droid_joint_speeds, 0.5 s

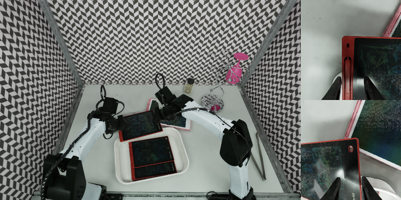R joints 41 118 105 -49 -5 33, 372 42 130, 29 37 -89, 20 -93 -32, 33. L joints -10 82 61 -45 3 -30, 322 235 120, 37 -14 -92, 27 -93 25, 34. Camera -120 75 882, 63 0 -77, 1 -100 0

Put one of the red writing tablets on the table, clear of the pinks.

[-0.02, 0.48, 0.64, -0.09, -0.02, -0.02, 0.64, 0.24, 0.28, 0.13, 0.17, 0.10, 0.18, 0.64]
